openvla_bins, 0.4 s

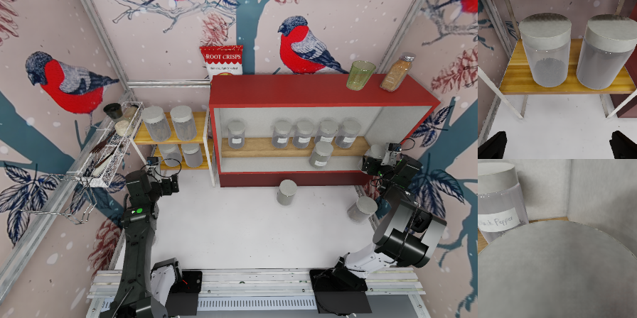R 592 -2 851, 15 -53 84, 99 13 -10, 80. L -291 66 764, -1 -40 92, 100 -1 1, 92. Camera 883, 0 -65 -76

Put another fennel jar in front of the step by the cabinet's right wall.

129 114 153 128 126 126 205 128 128 128 128 128 128 255
